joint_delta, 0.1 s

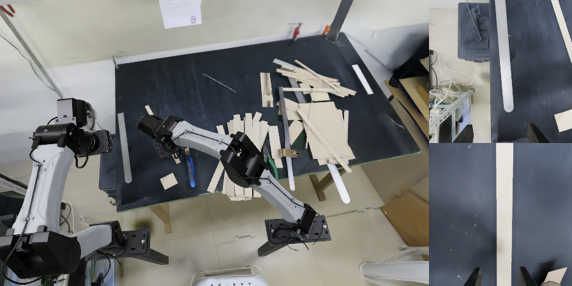R joints 55 141 124 -58 9 28, 327 126 43, 27 13 -96, 43 -90 0, 34. L joints 2 70 69 -65 -2 -5, 275 319 203, 39 5 -92, 12 -99 0, 49. Camera -128 -24 912, 47 -2 -88, -7 -100 -1

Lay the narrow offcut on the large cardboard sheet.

R499496483516502499499 L500500500500500500501
